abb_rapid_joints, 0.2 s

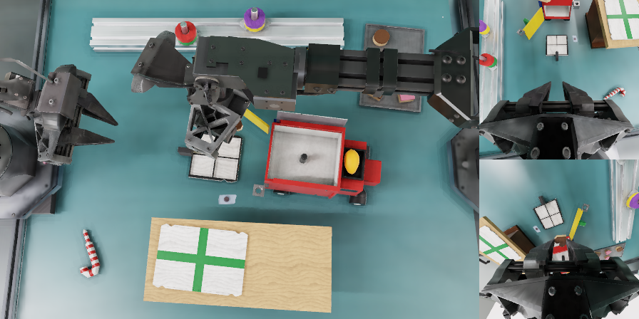R joints -5 33 -31 0 90 20, 44 35 147, 1 -5 -100, 90 -43 3, 27. L joints 36 -39 73 -54 34 84, 44 243 101, -8 -66 -75, -99 12 0, 25. Camera -167 -9 796, 23 4 -97, 1 -100 -4
T_ROB_R: MoveAbsJ [-4.9,33.3,-30.6,0.4,90.1,20.3], vmax, fine, tool0;
T_ROB_R: g_MoveTo 27.1;
T_ROB_L: MoveAbsJ [36.1,-39.0,73.4,-54.2,34.5,83.6], vmax, fine, tool0;
T_ROB_L: g_MoveTo 25.5;

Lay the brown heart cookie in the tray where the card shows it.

T_ROB_R: MoveAbsJ [-3.5,37.6,-35.4,0.7,89.2,16.2], vmax, fine, tool0;
T_ROB_R: g_MoveTo 14.7;
T_ROB_L: g_MoveTo 26.3;
